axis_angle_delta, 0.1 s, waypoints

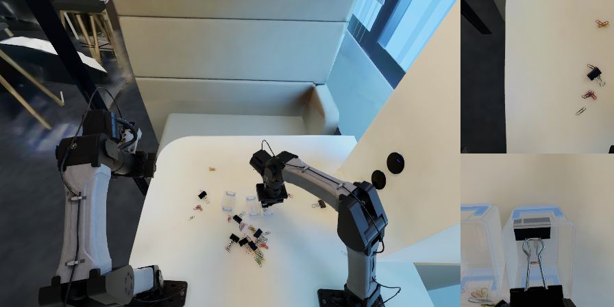R 303 -59 83, 0 1 -100, 14 -99 -1, 32. L 276 357 316, 47 0 -88, 2 -100 1, 92. Camera -87 72 846, 63 2 -78, 5 -100 1

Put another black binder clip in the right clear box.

right position: -0.5 -0.5 -1.1; rotation: -0.74 0.61 -0.30 1.0; gripper: 2.6
left position: 0.0 0.0 0.0; rotation: 0.09 -0.99 0.07 0.1
